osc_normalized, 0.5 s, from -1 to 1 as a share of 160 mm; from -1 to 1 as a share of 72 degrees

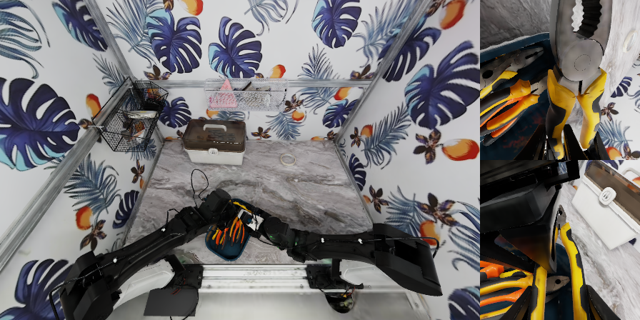R 206 35 120, 65 66 -38, 76 -52 40, 51. L 211 78 117, 39 -50 -77, 60 -49 63, 16. Camera -53 60 802, 62 0 -78, 0 -100 0

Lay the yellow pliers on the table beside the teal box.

[-0.001, -0.006, -0.007, -0.008, 0.000, 0.000, 0.80, -0.004, 0.004, -0.007, 0.001, 0.002, 0.007, 0.33]
